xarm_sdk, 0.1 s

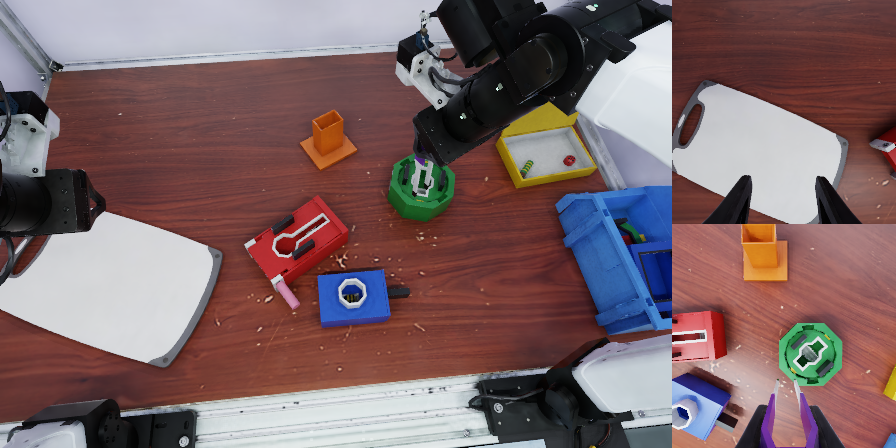R 325 -148 199, 35 18 -92, 48 -88 1, 27. L 273 307 197, 47 -1 -88, 0 -100 1, 47. Camera 10 11 617, 44 -5 -90, -9 -100 0
right.set_servo_cartesian([324.7, -148.0, 198.9, 179.5, -23.0, 28.6])
right.set_gripper_position(239)
left.set_servo_cartesian([272.6, 306.6, 196.6, 179.7, -28.0, -0.1])
left.set_gripper_position(418)

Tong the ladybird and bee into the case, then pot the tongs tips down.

right.set_servo_cartesian([267.4, -90.9, 203.1, 180.5, -25.1, 54.1])
right.set_gripper_position(225)
left.set_servo_cartesian([272.5, 306.6, 196.5, 179.6, -28.0, -0.1])
left.set_gripper_position(423)
